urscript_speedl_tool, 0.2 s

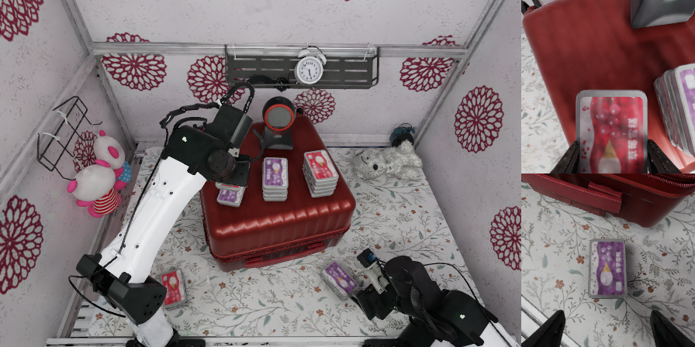R 270 761 259, -37 80 48, 80 0 61, 80. L -63 549 457, 9 84 54, 98 2 -18, 59. Camera 879, 1 77 64, 100 -1 0

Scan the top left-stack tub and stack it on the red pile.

speedl(in_tool([0.000, 0.000, 0.000, 0.00, 0.00, 0.00]), a=5) # right
rq_move(33) # right
speedl(in_tool([0.240, 0.099, -0.070, 0.04, 1.23, -0.16]), a=5) # left
rq_move(120) # left
